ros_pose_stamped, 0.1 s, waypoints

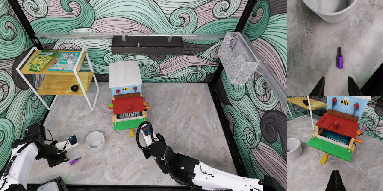R 216 -69 210, 83 45 -34, 52 -85 14, 0. L 162 319 85, 19 -24 -95, -83 -55 -3, 38. Camera -124 -68 885, 65 1 -76, 1 -100 0
right_pose: {position: {x: 0.2161, y: -0.0691, z: 0.2104}, orientation: {x: -0.777, y: -0.258, z: -0.565, w: 0.101}}
right_gripper: {position: 0.0000}
left_pose: {position: {x: 0.1621, y: 0.3187, z: 0.0848}, orientation: {x: 0.868, y: -0.471, z: 0.144, w: 0.061}}
left_gripper: {position: 0.0381}

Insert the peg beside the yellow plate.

right_pose: {position: {x: 0.2163, y: -0.0684, z: 0.2133}, orientation: {x: -0.775, y: -0.253, z: -0.570, w: 0.098}}
left_pose: {position: {x: 0.1455, y: 0.3210, z: 0.0744}, orientation: {x: 0.880, y: -0.457, z: 0.110, w: 0.066}}
left_gripper: {position: 0.0380}
